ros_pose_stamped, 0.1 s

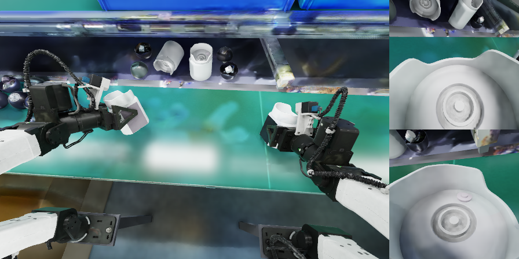R 322 -282 69, 76 21 -62, 9 -97 -22, 81. L 335 209 121, 56 -63 -54, -39 -77 50, 82. Camera 62 -37 601, 42 5 -91, 6 -100 -3
right_pose: {position: {x: 0.3215, y: -0.2823, z: 0.0691}, orientation: {x: -0.900, y: 0.005, z: -0.419, w: 0.120}}
right_gripper: {position: 0.0808}
left_pose: {position: {x: 0.3349, y: 0.2089, z: 0.1208}, orientation: {x: 0.872, y: -0.090, z: 0.357, w: 0.323}}
left_gripper: {position: 0.0818}

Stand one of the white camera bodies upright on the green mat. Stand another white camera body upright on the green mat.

right_pose: {position: {x: 0.3391, y: -0.2867, z: 0.0955}, orientation: {x: -0.852, y: -0.003, z: -0.516, w: 0.089}}
right_gripper: {position: 0.0400}
left_pose: {position: {x: 0.3449, y: 0.1667, z: 0.1526}, orientation: {x: 0.796, y: -0.190, z: 0.473, w: 0.327}}
left_gripper: {position: 0.0405}
